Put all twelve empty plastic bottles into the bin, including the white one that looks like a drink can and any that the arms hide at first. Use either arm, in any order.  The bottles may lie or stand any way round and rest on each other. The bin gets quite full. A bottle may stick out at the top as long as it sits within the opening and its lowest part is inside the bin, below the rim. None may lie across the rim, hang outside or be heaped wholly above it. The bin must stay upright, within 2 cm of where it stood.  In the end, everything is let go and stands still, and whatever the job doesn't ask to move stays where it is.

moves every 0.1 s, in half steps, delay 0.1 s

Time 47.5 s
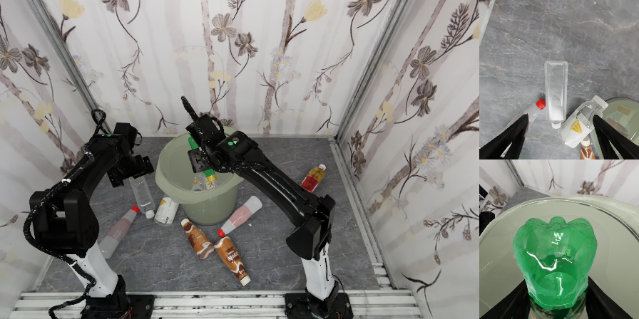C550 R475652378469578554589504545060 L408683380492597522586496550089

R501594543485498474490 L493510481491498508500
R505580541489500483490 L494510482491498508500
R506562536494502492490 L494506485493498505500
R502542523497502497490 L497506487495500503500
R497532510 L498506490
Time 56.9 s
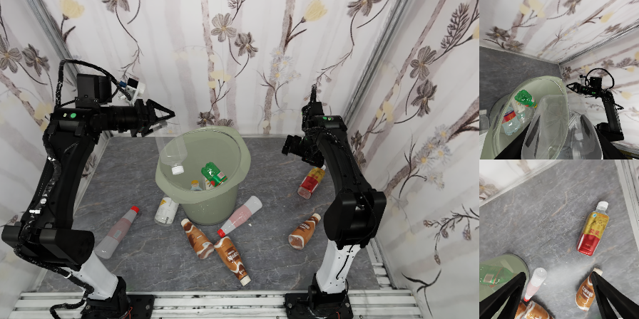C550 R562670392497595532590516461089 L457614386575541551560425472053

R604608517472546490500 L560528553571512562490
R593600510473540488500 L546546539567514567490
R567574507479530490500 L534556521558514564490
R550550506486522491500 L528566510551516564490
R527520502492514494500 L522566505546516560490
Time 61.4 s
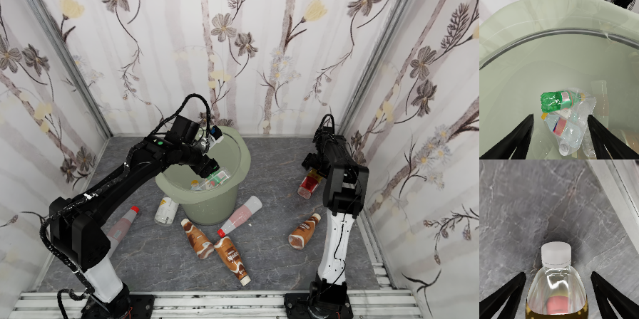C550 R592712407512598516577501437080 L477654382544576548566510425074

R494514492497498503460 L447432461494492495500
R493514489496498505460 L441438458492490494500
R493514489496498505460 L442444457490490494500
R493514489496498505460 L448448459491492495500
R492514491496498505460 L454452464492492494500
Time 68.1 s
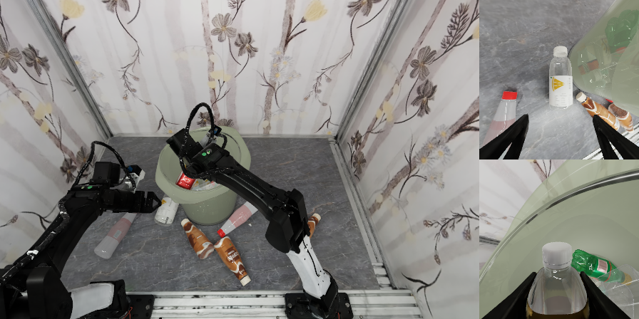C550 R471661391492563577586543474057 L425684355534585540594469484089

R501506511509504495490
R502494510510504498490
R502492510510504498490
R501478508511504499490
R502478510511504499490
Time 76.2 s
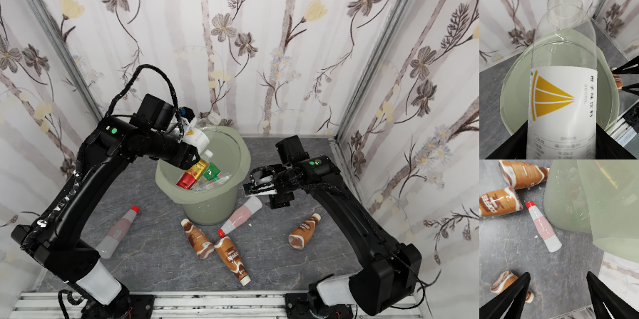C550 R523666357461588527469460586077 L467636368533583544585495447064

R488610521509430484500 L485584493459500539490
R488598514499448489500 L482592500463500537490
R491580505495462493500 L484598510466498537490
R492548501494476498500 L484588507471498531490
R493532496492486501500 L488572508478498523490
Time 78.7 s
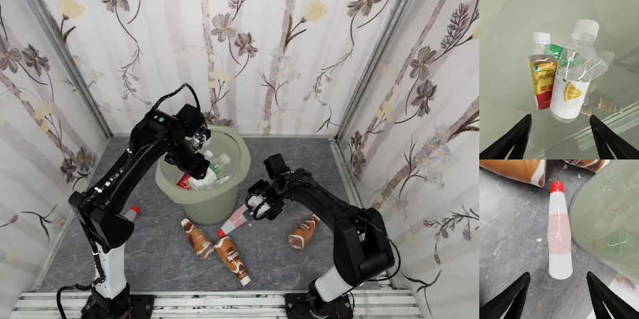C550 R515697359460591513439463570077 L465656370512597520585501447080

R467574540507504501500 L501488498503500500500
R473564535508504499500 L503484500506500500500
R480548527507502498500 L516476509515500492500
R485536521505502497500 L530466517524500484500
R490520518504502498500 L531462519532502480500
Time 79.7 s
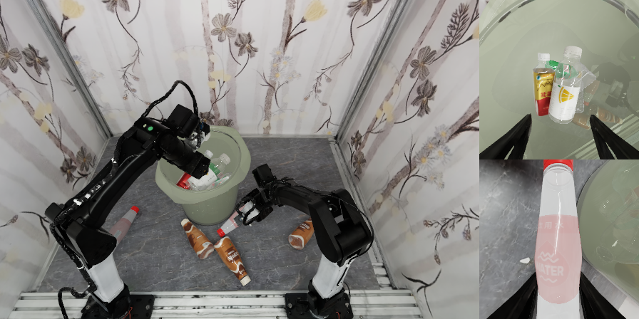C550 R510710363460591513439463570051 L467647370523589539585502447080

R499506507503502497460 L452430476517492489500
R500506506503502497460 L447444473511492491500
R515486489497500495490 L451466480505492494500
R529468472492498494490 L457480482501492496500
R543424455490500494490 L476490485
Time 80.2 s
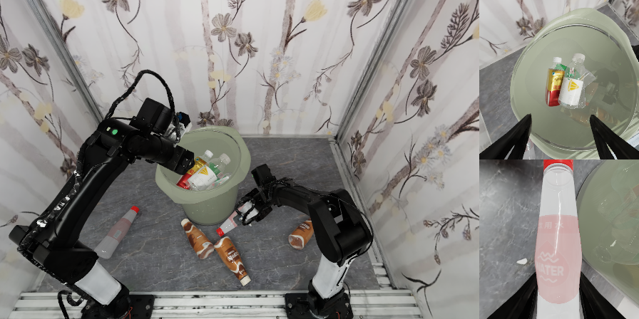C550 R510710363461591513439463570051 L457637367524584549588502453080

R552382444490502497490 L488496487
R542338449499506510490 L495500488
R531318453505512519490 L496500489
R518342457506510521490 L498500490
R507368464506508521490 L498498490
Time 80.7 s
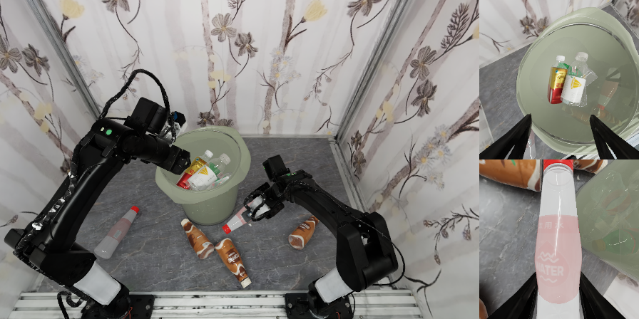C550 R518685356459590517444460573051 L456637366524584548589502454080

R502418473500504516490 L498496493
R501452480498502512490 L500494494
R499470486497500510490
R496472489499498510490
R495470493501498511490
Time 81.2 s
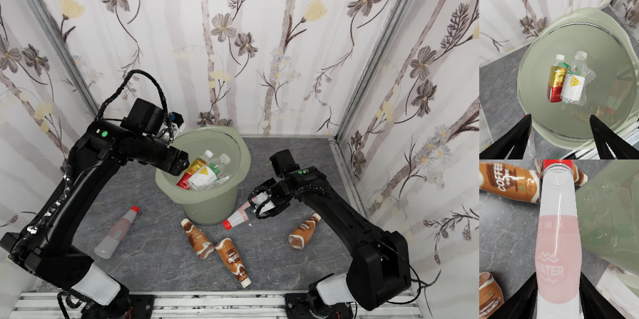C550 R519679354458589518446460574051 L455636365525584548588501453080

R494470495502498510490
R495470496504498508490
R494474498505498507490
R497486497
hold
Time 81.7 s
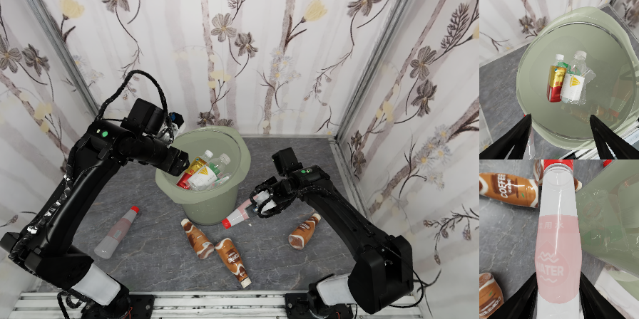C550 R518674353454587519448456573051 L455636365525584548588500453080

hold
hold
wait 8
R507482485492508501490 L488500490494504500500
R514462470482514503490 L474500475490506502500
R521416460475526508490 L446498455483508501500
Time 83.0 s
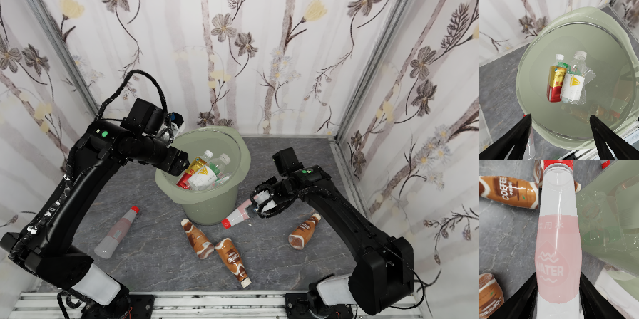C550 R519673352454587517449458575051 L454636365525585547588500453080

R523380451473536514490 L426492435479510503500
R513348459475548523490 L397496429479508503500
R507336467476558529490 L380502428482506503500
R481348492475568533490 L378542431478504508500
R461368512472574537490 L386580433470504511500
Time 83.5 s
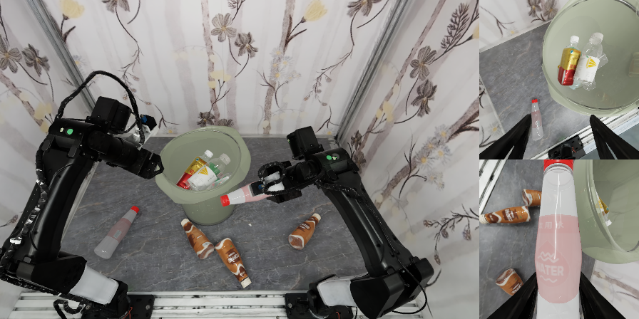C550 R520638351446579530484456588051 L429639356520590539591497459080

R425394546477572543490 L404614446467504514500
R400412578484570547490 L412622462469502516500
R383430595487568549490 L417626472473502517500
R374432606493566552490 L413622482478500520500
R374452600490562552490 L412626481478498523500
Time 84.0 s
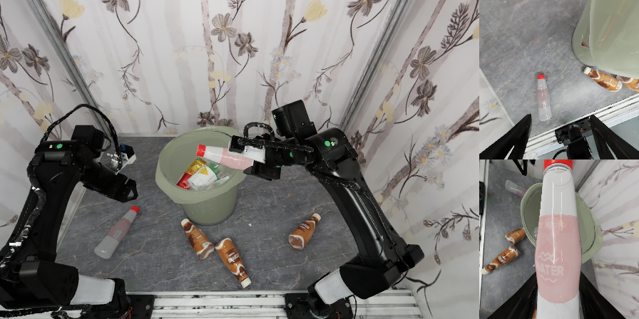C550 R502624360440569540521466592051 L412663348513597519593495464080

R375468593486558551490 L410626479479498525500
R386504579477556543490 L417618477478498523500
R394528570471554538490 L426608477476498519500
R420554548464550522490 L444584479478498513500
R442566532460546511490 L461570475478498508500
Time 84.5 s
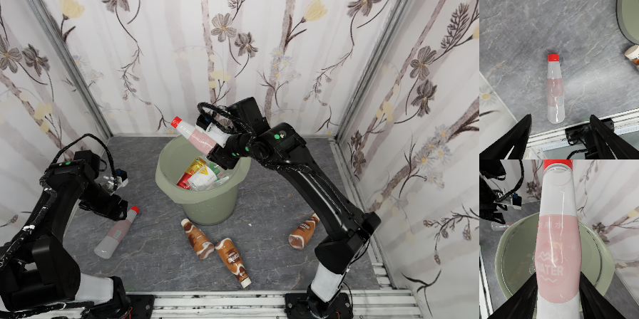C550 R481632370441567544551490585051 L397686343502600505595500469080

R468564513459540499490 L480540480483500504500
R490566494457536490490 L490522484487502503500
R497556487463528488490 L496510486490504502500
R499548486470522486490 L499510483489504501500
R501542490481516489490 L500510479487502500500
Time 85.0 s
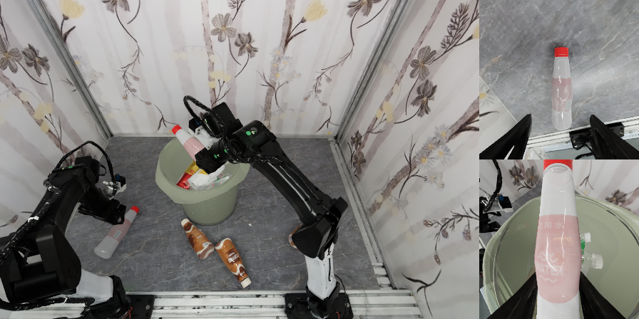C550 R477644370451580535566508575051 L395689344500600503595501470080

R500538494489510491490 L500510479487502500500
R501534496495508493490 L500508479487502500500
R503532497498506496490 L501506480490500499500
R500514500 L502504486493500499500
R496490505507502504490 L502502491
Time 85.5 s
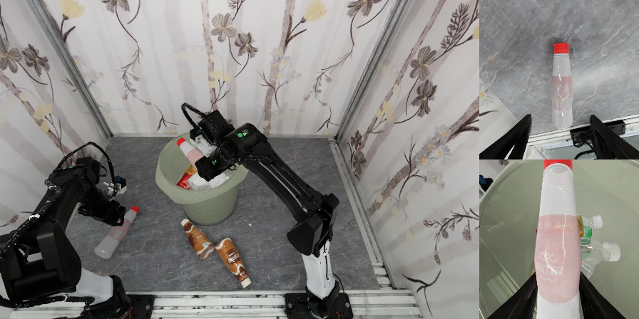C550 R479655368459587527569511571051 L395691342499600499595500469080

R492468506512502507490
R494464508515502507490
R494464508515502507490
R494464508513502506490
R496468505510502506490
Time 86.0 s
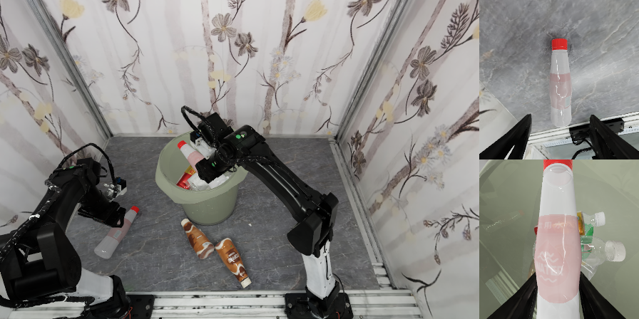C550 R478653368458586530569510571051 L395691341499600498595500469080

R497476503509502505490
R499486502505502504490
R499496502
R499508502
R500512500
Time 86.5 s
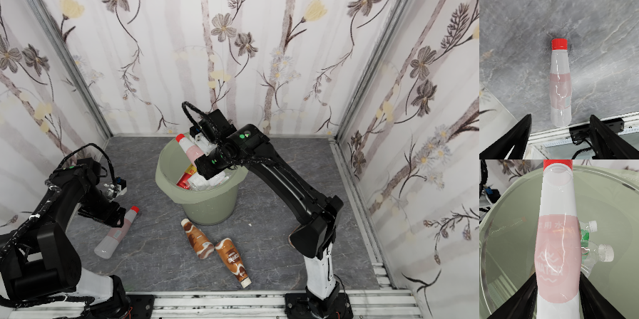C550 R478649369455583533570509571051 L395691341499600498595500469080

R500512500
R500512500
R500512500
R500512500
R500510500
R499506502
R499504502
R499504502
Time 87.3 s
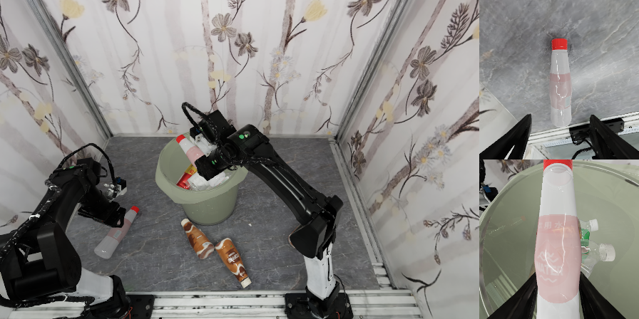C550 R478650368456584533570509571051 L395691341499600498595500469080

R499504502
R499504502
R499504502
R499504502
R499504502
R499504502498500499520 L506506524503496500500
R499504502498500499520 L510514547504492501500
R499502502500500500518 L513538571509494502500
L516556589513496503500
R503494497500500500500 L510572569513498503500
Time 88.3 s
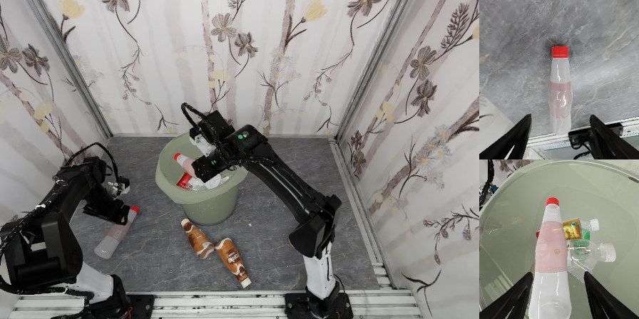C550 R478651369456584532570509571069 L396697347500600496596499470080

R507492495498500499500 L504584545512498502500
R505482497 L501580517507498501500
R505476497500500500500 L502574507
R507472501507500504500 L502554507504498501500
R513470503512498507500 L502540504502498501500
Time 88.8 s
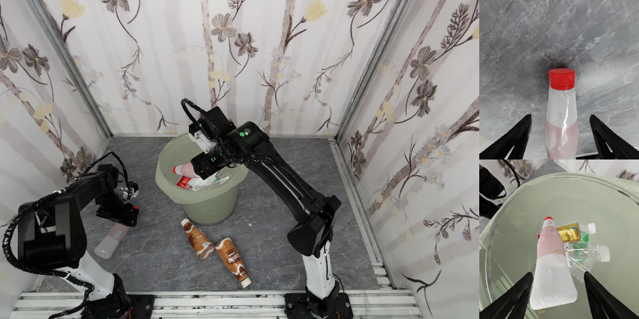C550 R477647369455582534570509571069 L397712350500600497596499471080

R520468501515498510500 L502522504
R524454497520498514500 L503512503
R528440492523498516500 L503508500502500501460
R529438490523500516500 L503506500502500501460
R530440483520502517500 L503506497500500500460
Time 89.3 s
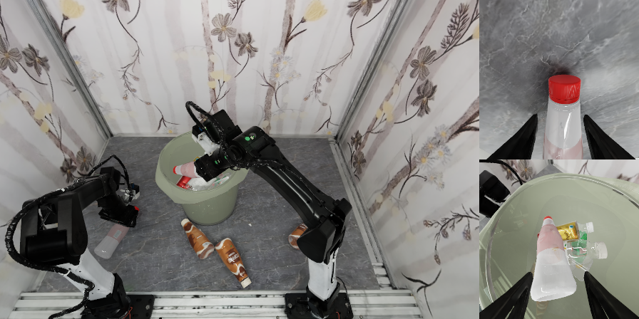C550 R480644367451578538569508572069 L397714351500600498596500472044

R532446475515504513500 L503506497500500500460
R527450468511504509500 L503506497500500500460
R522452464505504507500 L503506497500500500460
R516460469503504505500 L506480484493500499460
R512466471 L508456472488500498490
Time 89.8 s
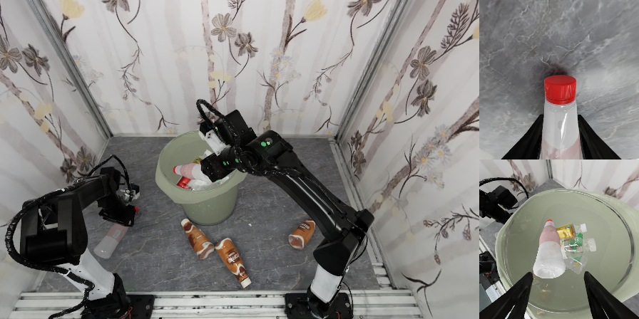C550 R483639363449575542570508571069 L397713350500600497596499472044

R511468478 L512410473488498495490
R511468483505502504500 L515368479492496494490
R512474486 L533334504509488484490
R513476488 L553328511516482474490
R513476488 L556354511518484473490
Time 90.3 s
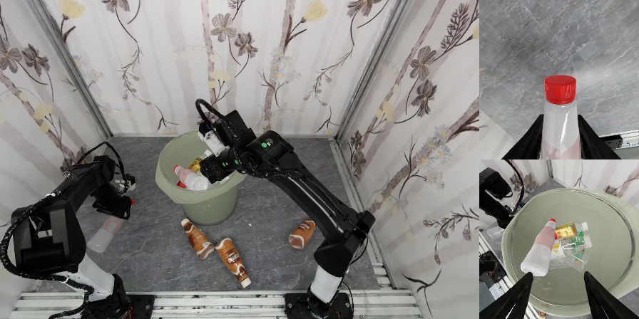C550 R484638362449575542571508570069 L400690353505600502597496476044

R513476488 L549382510516488477490
R509478489 L534426500509492484490
R506484492 L522456495505494488490
R503494497 L514472493504496493490
L511474496505498494490
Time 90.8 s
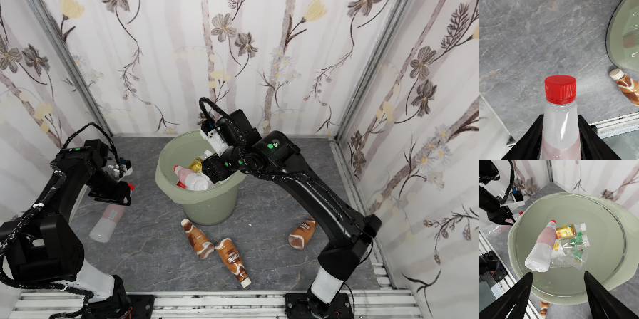C550 R485634361448573544571508570069 L404681353511599505598490480044

R499504502 L508474499507500495490
R499504502 L508474499507500495490
R499504502 L506476502505500497490
R499504502 L503482503
R499504502 L502492501
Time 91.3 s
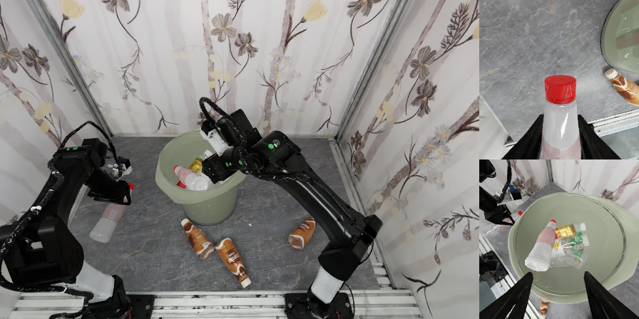C550 R485635360448574544571508570069 L406678353513599508597489480044

R499504502
R499504502
R499504502
R499504502
R499504502
R499504502
R499504502
hold
R499504502
R499504502
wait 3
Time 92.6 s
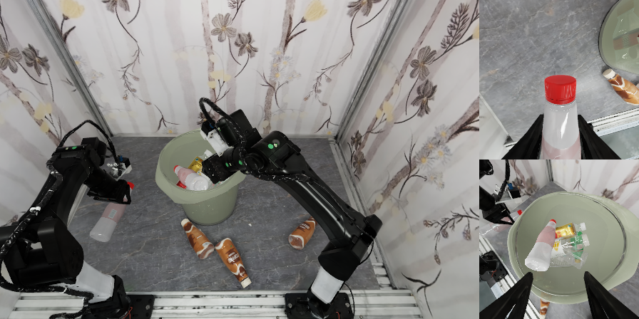C550 R485635360448574543571508570069 L406678353513599507597488480044

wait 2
R512500489501504496500 L517480504503494490490
R525502477501508490500 L536456504507486480490
R544500448503514487520 L558418512511478468490
R561492421504518485520 L577390515516474459490
R572508396502522488511 L588366519520472451490
R573528389499524492500 L593356520521470447490
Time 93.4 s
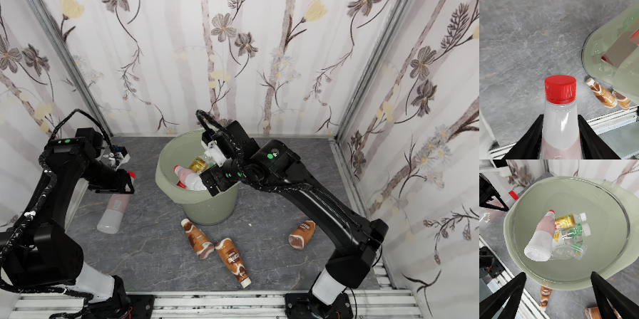C550 R490637350456577546574502567089 L414663358526594520596476490044

R558572400494524495500 L594354522519470446490
R538596417493522496500 L596356523518470444490
R521612434490522499500 L595358533519472446490
R509612442492520504500 L594360547522472446490
R505616447491520505500 L601364564528476448490
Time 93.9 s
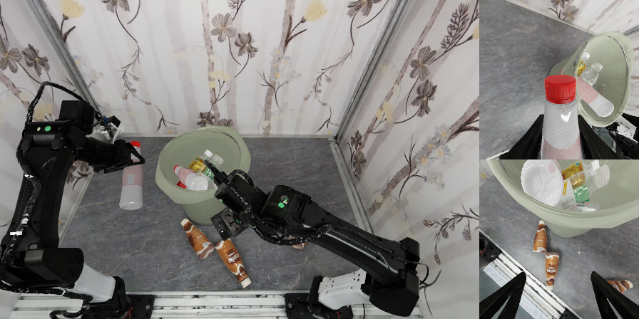C550 R498660329466584542579501561089 L430633364546578543587450499044

R503618450491520505500 L608368586535480449490
R502610457492518504500 L608390604542484462490
R502604463493514502500 L601406616549484476490
R503578474496510499500 L598436626552482494490
R507558482498508496500 L596454635553478505490
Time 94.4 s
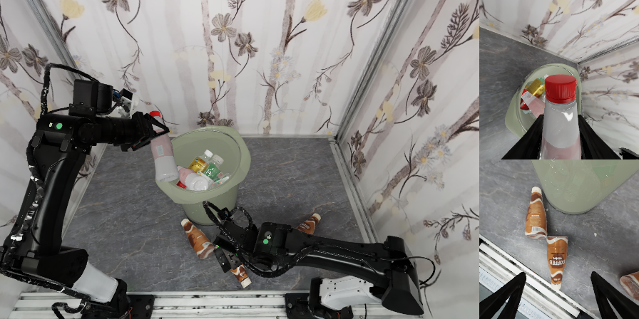C550 R501686318472589537583503556089 L452616376556558559576435493044

R502528494501506498500 L594492628550480524490
R503516500 L591520618546484536490
R506506502 L585542592538486542490
R507504504504502495500 L581554571529490543490
R510506503502502494500 L571558536520494538490
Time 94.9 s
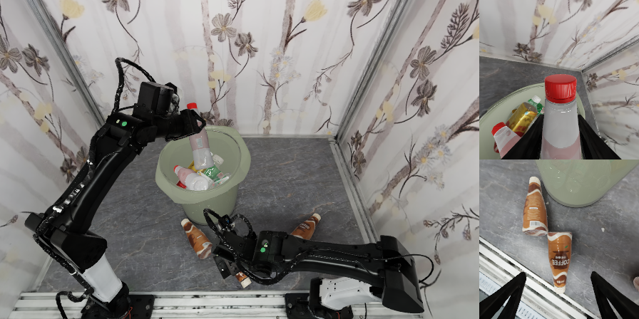C550 R500689316471588537584505554089 L474626390543559568587453485044

R510506503502502494500 L562560513513498532490
R509506502 L544546503509498521490
R508504499 L530542504508498512490
R507504498 L515536513509496508490
R507502498 L507532514509496505490
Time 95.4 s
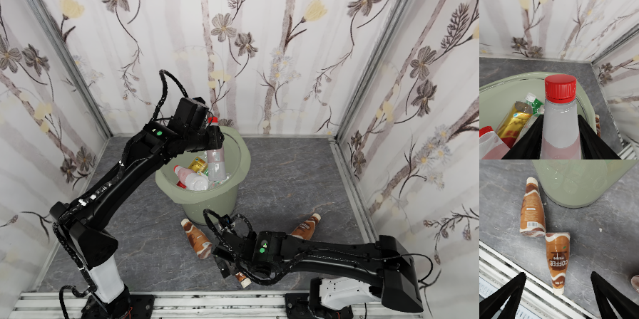C550 R500689317473588538584503554089 L484639387536566566593466483044

R504502498 L503504515513496500490
L504484517515498497490
L504470517517498496490
L504470514515498497490
L503472513515498497490
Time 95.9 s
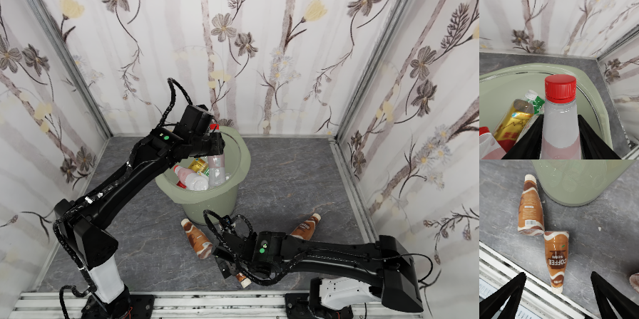C550 R501690317474589538584502554089 L484643388534567565593468484044

L503472513515498497490
L502474510514498496490
L502480507510500498490
L500488503506500500490
L500496503
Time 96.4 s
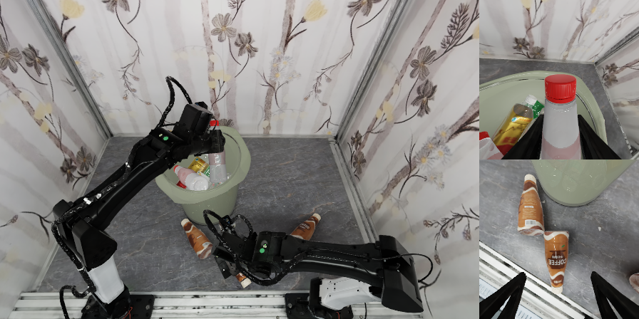C550 R501690317474589538584502554089 L484640389535563570593467483044

hold
hold
hold
hold
R494508498484496491500 L501502498500500500527
R490518494466492482500 L501502498500500500527
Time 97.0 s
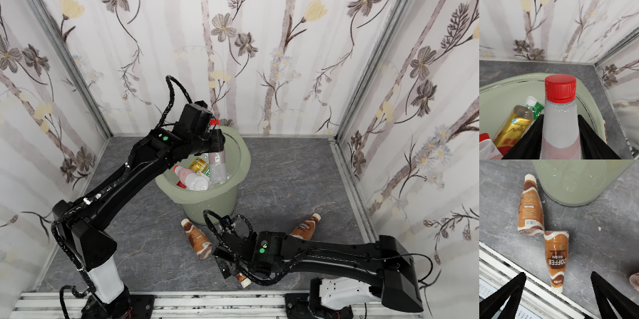C550 R501691317476590536584501554089 L484639390535563570593468483057

R473536511457494477500 L500502497500500500524
R463544529455496476500
R461564528468496489500 L495500496497500500500
R462576520482494500500 L495494493496500502500
R475572505489494507500 L490488484495500506500
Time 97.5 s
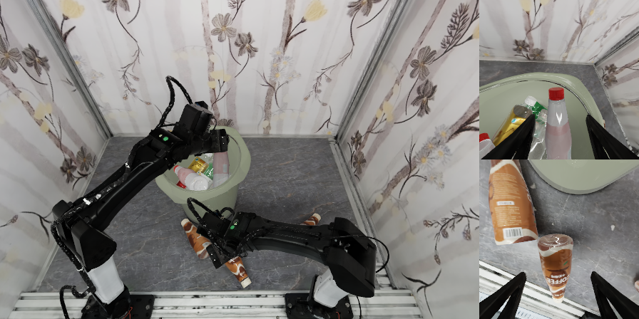C550 R497702323490598518586499551089 L484640389535563570593468483069

R482570500494494508500 L485480477494502508500
R490556499495496503500 L478480461493504515500
R494542498495496503500 L474488447490506521500
R492522501495496503500 L470496433488508524500
R493510499496496505500 L468496429488510527500
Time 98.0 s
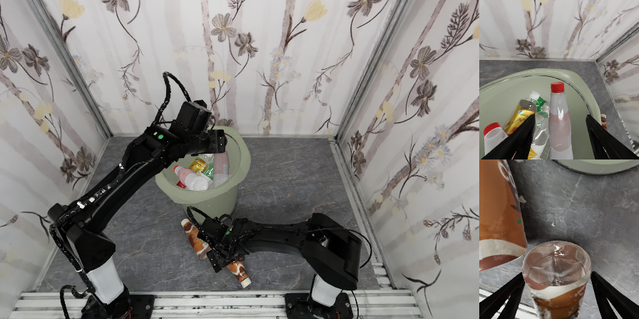C550 R496713322490598516585500553089 L482636382532568566595475480069

R494506500495498503460 L464500428488510527500
R496504499496498502460 L464502428488510527500
R498504499494498500460 L465508429485510527500
R500504497494498500460 L465512429485510527500
R500504497496498502460 L469514437487510525500
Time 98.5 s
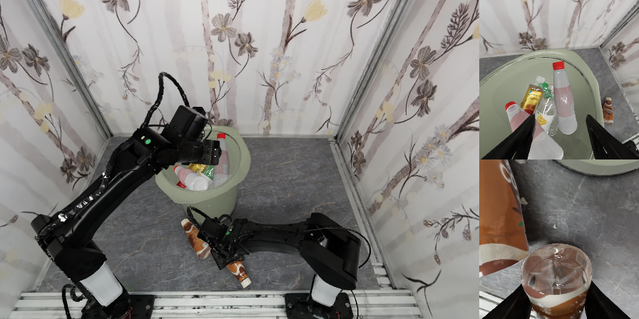C550 R496713322489598516585501553057 L478635370528574561595485474069

R500504497497498500460 L472510443486508522500
R512482489495498496490 L476508457490506518500
R524460481493500489490 L481506466491504514500
R529418475496500489490 L484506479494502510500
R527376473501502493490 L486504486494500508500
